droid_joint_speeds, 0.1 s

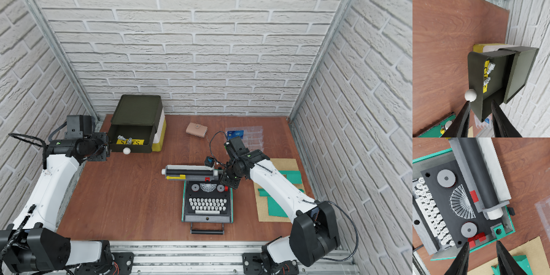R joints 26 82 66 -54 -8 -42, 278 -144 141, 23 28 -93, 92 -38 12, 36. L joints 3 78 79 -51 3 -88, 362 319 248, 63 -1 -78, 78 1 63, 32. Camera -124 -56 905, 63 -1 -78, 0 -100 1

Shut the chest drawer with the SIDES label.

[0.46, -0.70, -0.73, 0.22, 0.66, 1.83, 0.82, 0.00, -0.09, -0.57, 0.59, -0.01, 0.00, 0.66]
